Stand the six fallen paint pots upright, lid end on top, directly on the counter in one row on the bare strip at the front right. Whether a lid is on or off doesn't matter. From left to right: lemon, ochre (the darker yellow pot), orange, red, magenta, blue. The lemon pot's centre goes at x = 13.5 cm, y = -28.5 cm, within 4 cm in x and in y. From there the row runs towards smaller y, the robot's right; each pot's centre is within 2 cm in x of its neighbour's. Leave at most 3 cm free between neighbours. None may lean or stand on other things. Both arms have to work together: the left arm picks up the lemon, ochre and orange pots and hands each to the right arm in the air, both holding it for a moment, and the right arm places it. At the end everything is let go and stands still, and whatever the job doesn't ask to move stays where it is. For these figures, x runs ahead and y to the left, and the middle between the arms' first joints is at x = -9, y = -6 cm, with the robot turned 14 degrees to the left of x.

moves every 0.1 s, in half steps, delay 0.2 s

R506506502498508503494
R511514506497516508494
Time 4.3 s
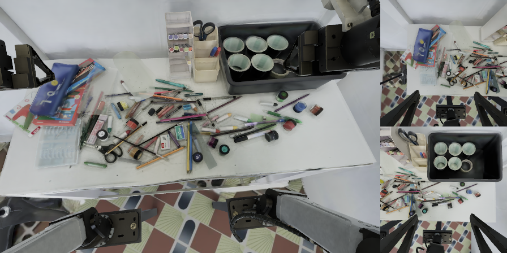C566 R562567318492589545599501515093 L430566304497589545599498512093

R525532510491538518488
R538546517486558527488
R547558524484576536488
R549562528485586542488
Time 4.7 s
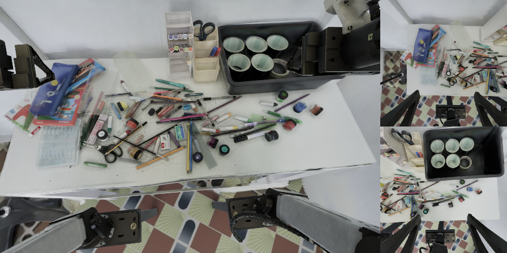C566 R565570319493590543600505505081 L430566304497589545599498512093

R549562531485592544488
R549560531487594543488
R548560533487596543492
R548562530486596540500
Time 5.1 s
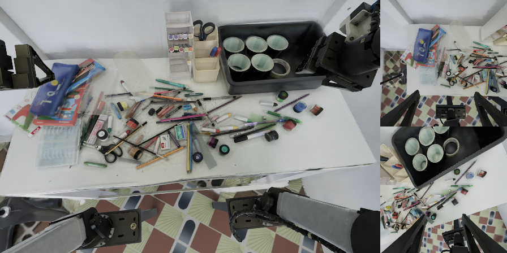C566 R577582322494593535587522456061 L430566304497589545599498512093

R548562530486598540500
R549564528485600539500
R550564527486600537500
R550566527484602536500
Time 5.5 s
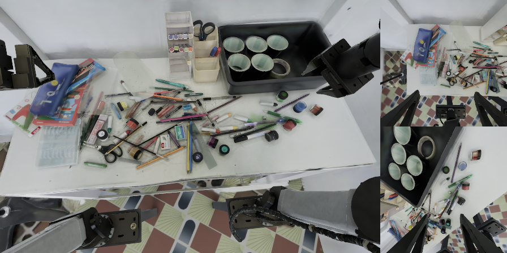C566 R586592325492595530557529423057 L430566304497589545599498512093

R550564527483602535500
R550564527481602534500
R551562525482604532500
R553556529483604528500
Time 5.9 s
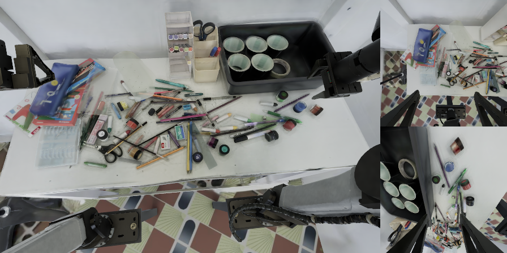C566 R597606327489597523501523403057 L430566304497589545599498512093

R553550529485602526500
R553552529483600525500
R544556525485586522500
R535558517486572517500
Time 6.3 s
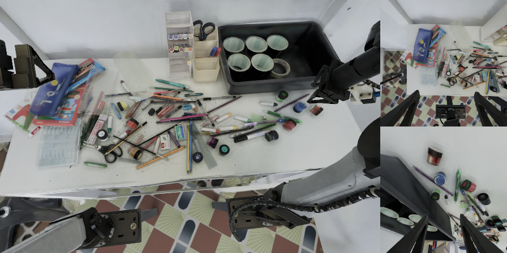C566 R605617328487597519452511413057 L430566304497589545599498512093

R518546512491548511500
R509534507495530509500
R502520501498516506500
R499516494496510505500
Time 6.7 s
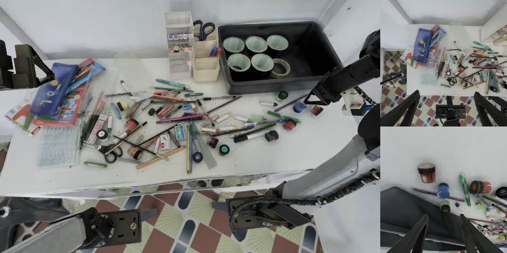C566 R609625330487597519429505429057 L430566304497589545599498512093

R496514492493506505500
R495512491493504505500
R496510489493504505500
R496510489493502505500
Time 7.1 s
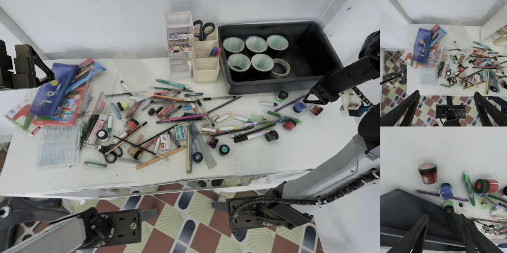C566 R610625331488597521427505432057 L430566304497589545599498512093

R496510489493502505500
R495508491493502505500
R495504493
R497500495
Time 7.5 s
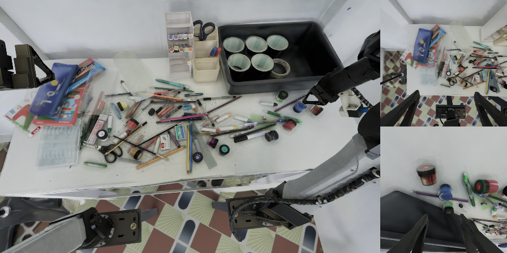C566 R610627330487597519426503432057 L430566304497589545599498512093

hold
hold
hold
hold
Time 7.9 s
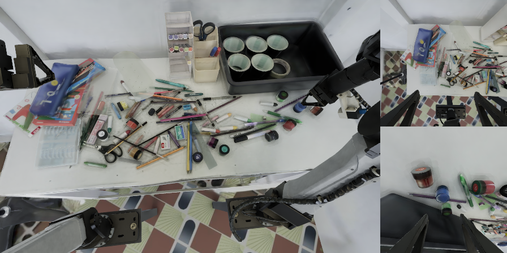C566 R609627329485597517426501433057 L430566304497589545599498512093

R500496503
hold
R500498503
R502496504
R500498503
R500498503
R502498501
R502498501
R500498503
R502498501
R502498501
R502508504
R502518504
R503544505
R502568504
R498582499
R500580500
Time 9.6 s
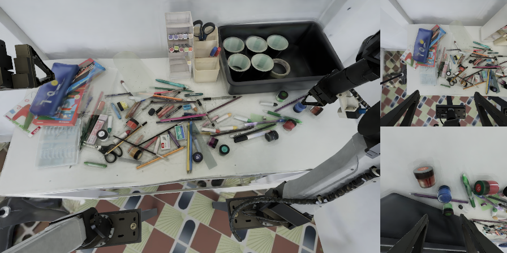C566 R610629330486597519426503433057 L430566304497589545599498512093

R500558503
R503540505
R502524504
R498520499
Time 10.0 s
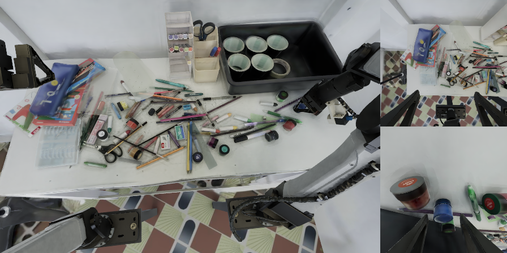C566 R609639330485597518426501433057 L430566304497589545599498512093

R497518495
R495518493
R493518492
R493518492
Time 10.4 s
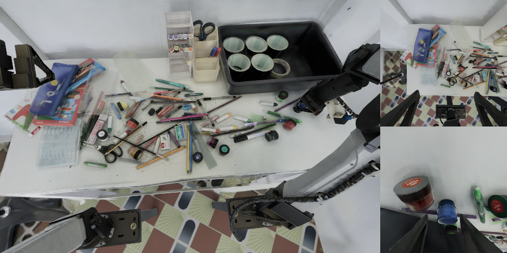C566 R610639331487597519426503433057 L430566304497589545599498512093

R495516493
R498510496
R498504499
hold
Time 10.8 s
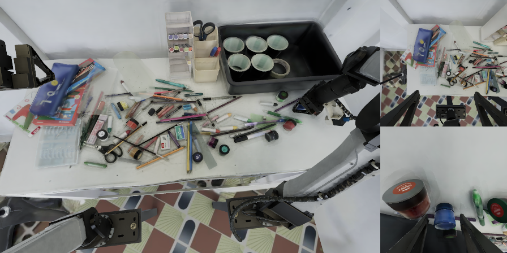C566 R609641330486597518426501433057 L430566304497589545599498512093

hold
hold
hold
R500498500500500500460
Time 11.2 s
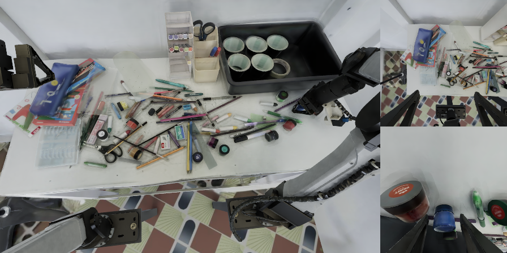C566 R609642330486597518426501433057 L430566304497589545599498512093

R500498500500500500460
R500498500500500500462
R500498500500500500468
R500498500500498500468
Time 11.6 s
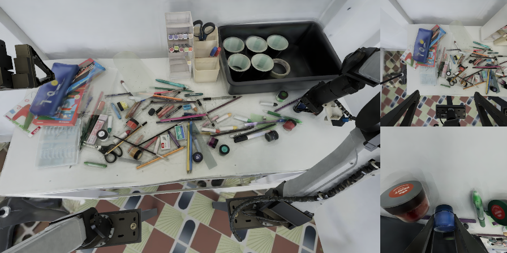C566 R609642330486597518426501433032 L430566304497589545599498512093

R500498500500498500468
R498490499500500500504
R500480497
R493452489495500503500
R489424481491498505500
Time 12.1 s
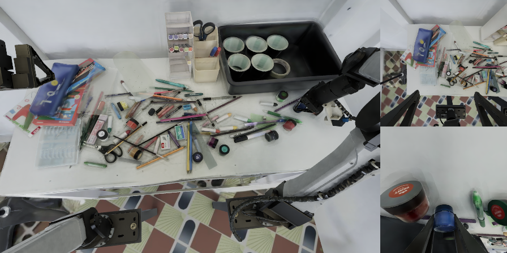C566 R609642329485597517426501433032 L430566304497589545599498512093

R501394493504488498500
R512376504519480492500
R522384507545454485500
R533398510566432481500
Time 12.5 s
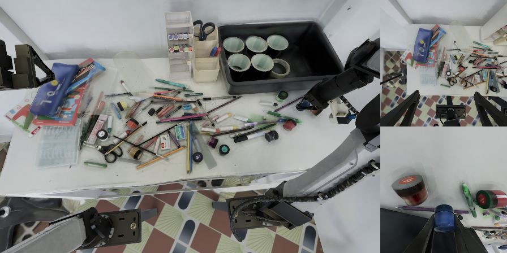C566 R609634329483597515427498431032 L430566304497589545599498512093

R537432489572418473500
R536462470574414464500
R536476464572414450500
R539470470574414439500
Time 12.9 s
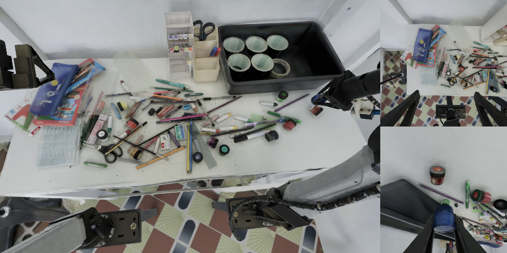C566 R614623325482591537451525416032 L430566304497589545599498512093

R546460480575416424500
R549456483574418416500
R550458481570422408500
R549458480565424401500
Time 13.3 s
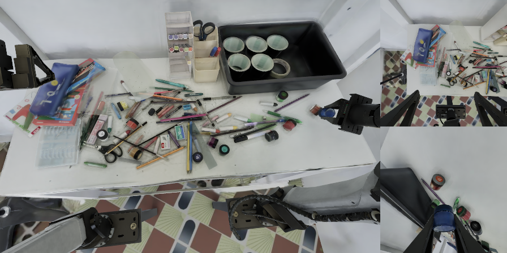C566 R619623316486581557490556418032 L430566304497589545599498512093

R549458480560428395500
R549454480557432389500
R549454480552436383500
R547452479546440378500
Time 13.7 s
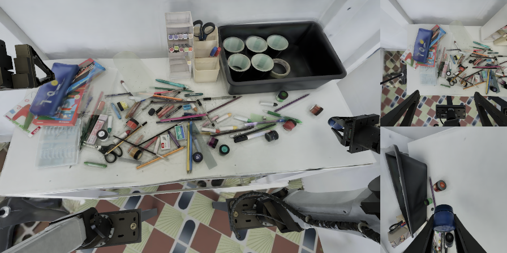C566 R624622309495568573536569437032 L430566304497589545599498512093

R546450478539444373500
R545448475536448370500
R547450473528454371500
R546454470524460373500
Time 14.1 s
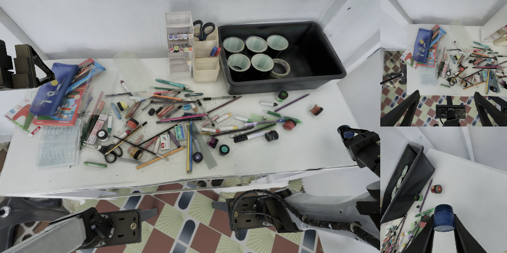C566 R627621303506557582572554457032 L430566304497589545599498512093

R539470477517468394500
R532488482514476414500
R521512493512482440500
R513524500510486455500
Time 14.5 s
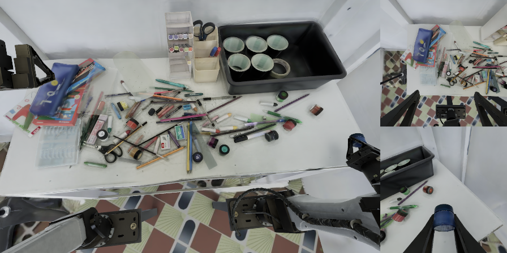C566 R632620296520543588595512472032 L430566304497589545599498512093

R509532505508488468500
R508536506508490473500
R508532506508492481500
R503530505507494485500
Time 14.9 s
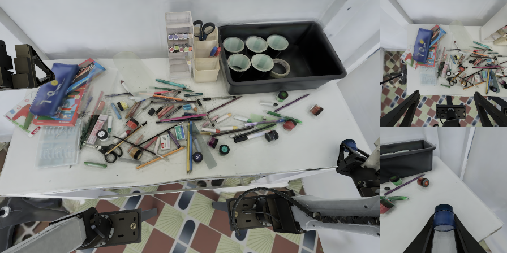C566 R631630295521541589597504476032 L430566304497589545599498512093

R505516504507494485500
R505508504507494485500
R503510502504496488500
R502512501501498493500
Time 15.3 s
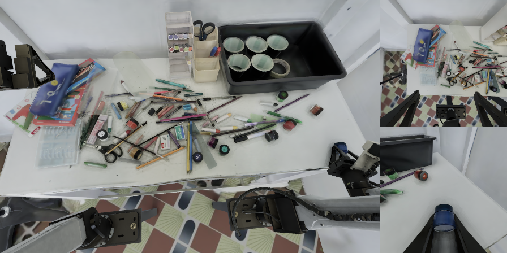C566 R631635295520538590597502478032 L430566304497589545599498512093

R503512500
R504510498
R504512498
R504512498
